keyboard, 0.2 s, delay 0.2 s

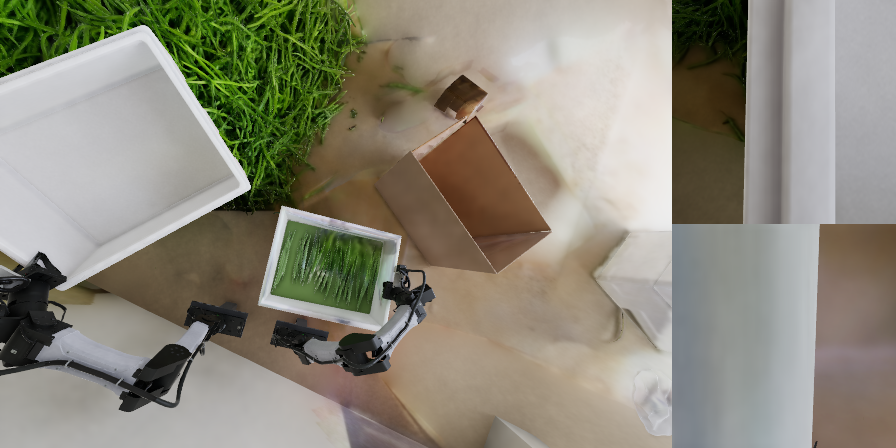R 361 1021 -153, -5 97 23, 98 10 -20, 24. L -668 701 -26, -47 50 73, 85 1 53, 24. Camera 1232, 13 99 11, 99 -13 0

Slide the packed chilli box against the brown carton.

R> d8 r1 s2 q1 x24 L> x24
